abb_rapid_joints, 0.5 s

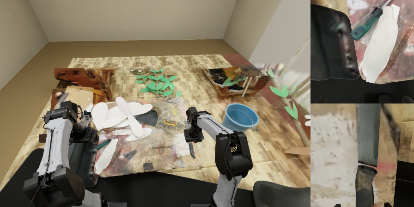R joints 10 112 81 -60 0 8, 348 -198 44, -2 -1 -100, 4 -100 1, 44. L joints 21 89 88 -82 3 22, 274 355 192, 12 -1 -99, -2 -100 1, 76. Camera -48 12 838, 66 1 -75, 1 -100 0
T_ROB_R: MoveAbsJ [10.4,111.6,80.5,-60.0,0.4,7.7], vmax, fine, tool0;
T_ROB_R: g_MoveTo 43.9;
T_ROB_L: MoveAbsJ [20.8,89.3,87.5,-82.2,3.2,21.6], vmax, fine, tool0;
T_ROB_L: g_MoveTo 76.5;

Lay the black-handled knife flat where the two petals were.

T_ROB_R: MoveAbsJ [10.6,114.2,75.3,-51.9,1.4,8.2], vmax, fine, tool0;
T_ROB_R: g_MoveTo 44.5;
T_ROB_L: g_MoveTo 76.2;
